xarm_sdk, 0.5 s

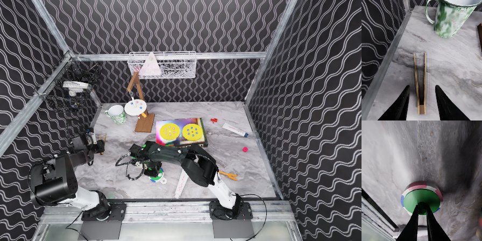R 181 71 39, -1 -1 -100, 97 -25 0, 15. L 351 425 61, 72 13 -68, 19 -98 1, 45. Camera -126 -70 867, 63 0 -78, -1 -100 -1
right.set_servo_cartesian([181.0, 71.4, 39.3, -179.7, 0.5, 75.3])
right.set_gripper_position(145)
left.set_servo_cartesian([351.3, 425.5, 61.0, 179.4, -47.1, 11.1])
left.set_gripper_position(424)

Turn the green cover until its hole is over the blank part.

right.set_servo_cartesian([181.1, 71.2, 35.2, -179.9, 0.3, 49.3])
right.set_gripper_position(108)
left.set_servo_cartesian([351.3, 425.7, 61.1, 179.7, -47.0, 10.7])
left.set_gripper_position(422)
